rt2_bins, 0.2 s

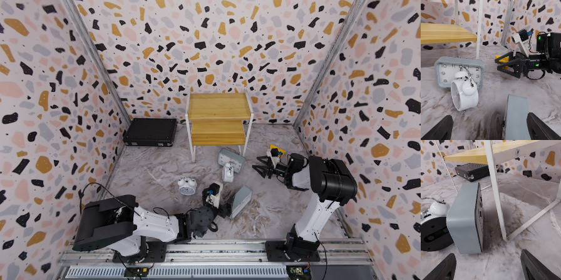R 375 -222 85, 50 85 -17, 83 -53 -16, 66. L 187 -37 158, 81 -57 -14, -55 -82 16, 80. Camera -110 27 807, 67 -1 -75, -1 -100 0

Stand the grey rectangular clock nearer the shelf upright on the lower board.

0 115 142 112 123 131 128 74 98 142 108 132 131 110 36
